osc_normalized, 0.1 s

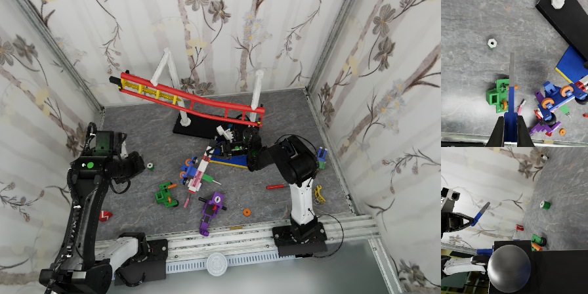R 332 10 134, 1 100 -5, 33 -5 -94, 19. L 238 255 245, 41 -18 -89, 28 -91 31, 14. Camera -129 -4 961, 50 -3 -86, -10 -99 -2

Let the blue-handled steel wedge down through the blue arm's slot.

[0.000, 0.000, 0.000, 0.000, 0.000, 0.000, 0.92, 0.001, -0.054, 0.014, -0.062, 0.076, 0.037, 1.00]
